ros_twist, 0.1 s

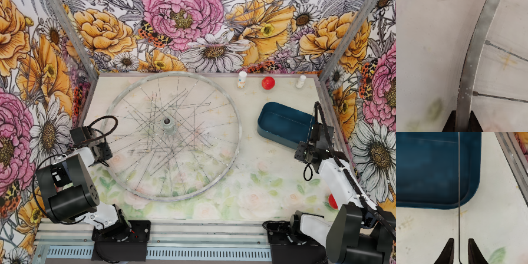R 278 -374 94, 48 -23 -85, -38 -92 3, 17. L 296 435 25, 46 12 -88, 41 -91 9, 13. Camera -124 29 928, 51 1 -86, 2 -100 -1

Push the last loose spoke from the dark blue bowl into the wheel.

right_twist: {linear: {x: 0.000, y: 0.004, z: -0.002}, angular: {x: 0.00, y: 0.00, z: 0.00}}
right_gripper: {position: 0.017}
left_twist: {linear: {x: 0.000, y: 0.000, z: 0.000}, angular: {x: 0.00, y: 0.00, z: 0.00}}
left_gripper: {position: 0.008}
